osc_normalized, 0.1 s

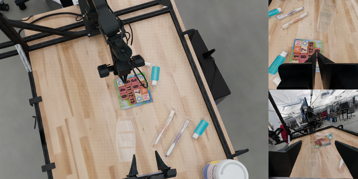R 26 -216 185, 11 99 -1, 95 -11 -28, 80. L 37 104 114, -2 -62 -79, -100 -3 5, 1. Camera -28 -254 1156, 9 28 -96, 96 -29 0

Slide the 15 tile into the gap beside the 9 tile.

[0.000, 0.000, 0.000, 0.000, 0.000, 0.000, -1.00, 0.012, -0.031, -0.057, 0.119, -0.009, -0.012, 1.00]
